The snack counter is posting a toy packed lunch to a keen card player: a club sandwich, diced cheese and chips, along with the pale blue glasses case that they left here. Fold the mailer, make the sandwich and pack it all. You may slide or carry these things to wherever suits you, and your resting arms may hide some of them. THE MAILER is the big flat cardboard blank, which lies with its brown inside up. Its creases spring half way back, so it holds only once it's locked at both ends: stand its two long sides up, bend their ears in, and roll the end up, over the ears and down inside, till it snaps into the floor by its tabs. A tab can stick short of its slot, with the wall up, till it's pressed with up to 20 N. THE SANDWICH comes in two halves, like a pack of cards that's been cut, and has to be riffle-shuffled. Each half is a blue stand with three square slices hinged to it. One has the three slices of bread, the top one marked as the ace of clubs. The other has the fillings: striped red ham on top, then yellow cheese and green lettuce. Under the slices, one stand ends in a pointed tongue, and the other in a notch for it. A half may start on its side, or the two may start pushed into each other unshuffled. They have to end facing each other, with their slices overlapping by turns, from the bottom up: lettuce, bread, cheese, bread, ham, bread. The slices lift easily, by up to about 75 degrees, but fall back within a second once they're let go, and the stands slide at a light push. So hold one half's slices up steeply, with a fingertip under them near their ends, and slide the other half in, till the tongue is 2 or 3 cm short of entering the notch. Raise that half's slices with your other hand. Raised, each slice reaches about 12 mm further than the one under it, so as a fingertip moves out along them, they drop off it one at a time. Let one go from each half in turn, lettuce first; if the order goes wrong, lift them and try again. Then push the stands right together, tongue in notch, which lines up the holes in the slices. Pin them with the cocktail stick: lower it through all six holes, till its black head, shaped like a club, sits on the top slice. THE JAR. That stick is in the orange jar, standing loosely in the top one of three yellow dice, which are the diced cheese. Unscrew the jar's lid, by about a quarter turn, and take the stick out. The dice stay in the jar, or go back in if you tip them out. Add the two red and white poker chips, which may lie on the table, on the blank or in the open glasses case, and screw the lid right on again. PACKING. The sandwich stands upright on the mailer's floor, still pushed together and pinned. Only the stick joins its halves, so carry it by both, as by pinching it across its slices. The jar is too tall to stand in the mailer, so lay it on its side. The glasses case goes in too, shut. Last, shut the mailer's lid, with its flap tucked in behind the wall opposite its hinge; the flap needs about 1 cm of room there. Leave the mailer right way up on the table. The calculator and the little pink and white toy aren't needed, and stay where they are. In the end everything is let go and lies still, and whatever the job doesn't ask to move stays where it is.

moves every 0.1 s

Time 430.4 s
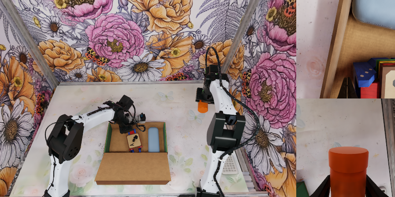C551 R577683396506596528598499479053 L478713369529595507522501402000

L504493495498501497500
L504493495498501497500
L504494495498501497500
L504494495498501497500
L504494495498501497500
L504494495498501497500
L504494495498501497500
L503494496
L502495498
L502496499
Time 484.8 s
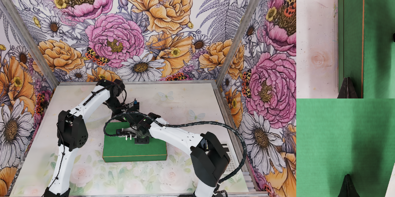C551 R490693351484593532497467594000 L473696371538589475502472404000

R499530504495501500500 L501505493495500501500
R500530504495501500500 L500502492496500501500
R500530504495501500500 L500501492496500501500
R499530504495501500500 L500501492496500501500
R499530504495501500500 L500501492496500501500
R499530504495501500500 L500500492496500501500
R499530504495501500500 L500500492496500501500
R499530504495501500500 L500500492496500501500
R499530504495501500500 L500501492496500501500
R499530504495501500500 L500500492496500501500
R500500500500500500500 L500500500500500500500
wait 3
R501503501
R501505501499500499500
R500505500 L500501497
R500505500 L500502494498501501500
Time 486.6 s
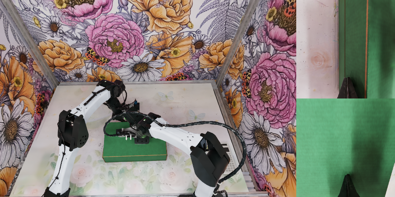C551 R490693351484593532497467594000 L473698371538589475502472404000

R500505500 L500501493
R501505501 L500499490
R501505501 L500500487497501502500
R501505501 L500499487497501502500
R500503500 L501493493
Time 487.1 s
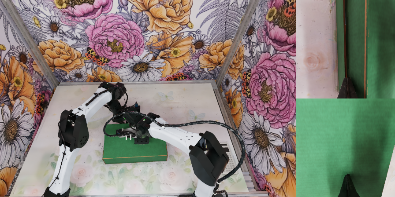C551 R490694351485594531497468595000 L473701369536589472501469405000

L500491495
L500490496
L500490496
L500491496
L500490496
L500490496
L500491496
L500490496
L500491496
L500491496
L500491496
L500490496
L500490496
L500491496
R500503500 L500490496
R500505500499500499500 L500491496
R500506500 L495478502504500497500
R501506499498500499500 L491465509509500494500
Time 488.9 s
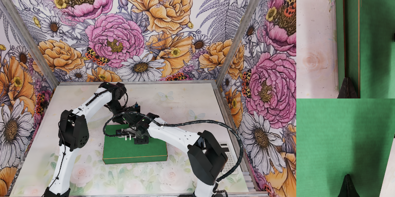C551 R489695351486594531496468595000 L473701368535589472501469405000

R502505499 L487453516514500492500
R501504499 L487451517515500491500
R502505499498500499500 L481444517518500490514
R502505499 L477442518521500489505
R502506499498501498500 L472442518522500489500
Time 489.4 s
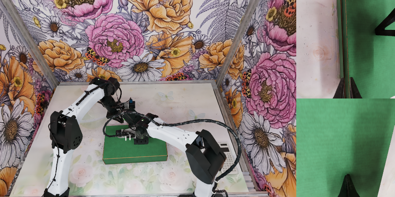C551 R489697351486594530496469595000 L467689369540589479500477403005

R503504499 L477451519521500490500
R503505499498501498500 L474457516521496492511
R503506498497501498500 L470464510520492495511
R503506498497501498500 L467465508520490496507
R503507498497501498500 L463467507520484498515
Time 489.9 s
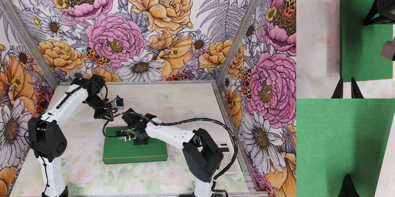C551 R489700351488595529496470595000 L456680366544589491506487401015

R503507499497501497500 L461473505518480501515
R503505498497501498500 L469481507515483502508
R503508498496501497500 L469483507514481503516
R505511497496501497500 L465485506514478504515
R505511497496501497500 L468487506513481504508
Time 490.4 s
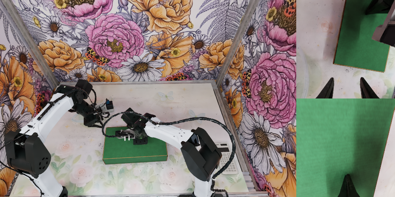C551 R489700352489595529495471595000 L445678358540591501526489404041

R506511497496501497500 L466484506513480504515
R506511497496501497500 L469485508513480504515
R506511497496501497500 L468489506511481504508
R506511497496501497500 L470489507511482504515
R506511497496501497500 L474488510512484503515
